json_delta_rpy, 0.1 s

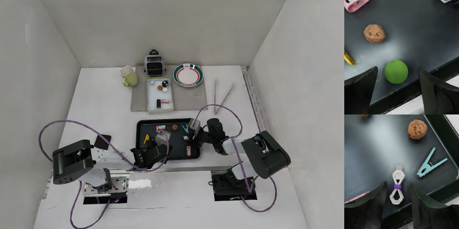R 230 -111 29, 38 77 -51, 89 -45 0, 36. L 164 39 43, 68 -36 -64, -48 -88 -1, 63. Camera -160 4 969, 50 -2 -87, -3 -100 1

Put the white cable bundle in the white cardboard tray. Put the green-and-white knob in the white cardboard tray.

{"right": {"grip": 0.36}, "left": {"grip": 0.68}}
